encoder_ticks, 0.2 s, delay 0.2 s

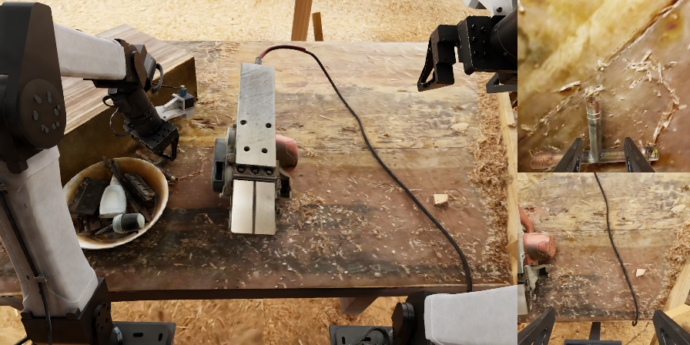R joints -12 77 98 -84 -6 -11, 277 -272 309, 46 2 -89, 0 -100 -2, 95. L joints 0 114 79 -48 8 38, 391 207 34, 12 -14 -98, -63 -78 4, 40. Camera -77 1 542, 63 -1 -77, 1 -100 2
1907,2925,3159,1091,1975,1922,95,2053,3342,2941,1504,2143,2482,40

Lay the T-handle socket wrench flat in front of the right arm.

1907,2925,3159,1091,1975,1922,95,2048,3361,2930,1560,2139,2459,40
